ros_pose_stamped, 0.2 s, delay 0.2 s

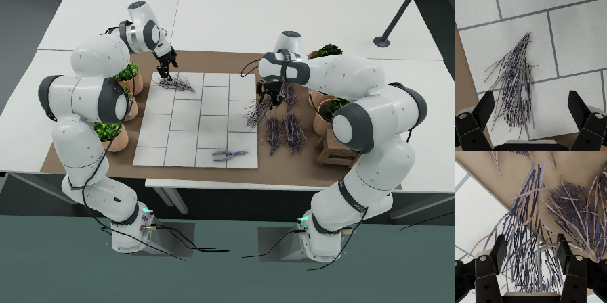R 489 -170 95, -17 14 -98, -62 -78 0, 58. L 628 275 129, -3 -21 -98, -98 18 -1, 87. Camera -239 -29 1036, 45 2 -89, 5 -100 0
right_pose: {position: {x: 0.4885, y: -0.1702, z: 0.0946}, orientation: {x: -0.938, y: 0.328, z: 0.102, w: 0.038}}
right_gripper: {position: 0.0577}
left_pose: {position: {x: 0.6278, y: 0.2748, z: 0.1294}, orientation: {x: 0.634, y: -0.766, z: 0.071, w: 0.076}}
left_gripper: {position: 0.0870}

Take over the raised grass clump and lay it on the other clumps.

right_pose: {position: {x: 0.4636, y: -0.1986, z: 0.0917}, orientation: {x: -0.971, y: 0.217, z: 0.102, w: 0.025}}
right_gripper: {position: 0.0172}
left_pose: {position: {x: 0.6728, y: 0.3185, z: 0.1144}, orientation: {x: 0.583, y: -0.806, z: 0.061, w: 0.085}}
left_gripper: {position: 0.0876}
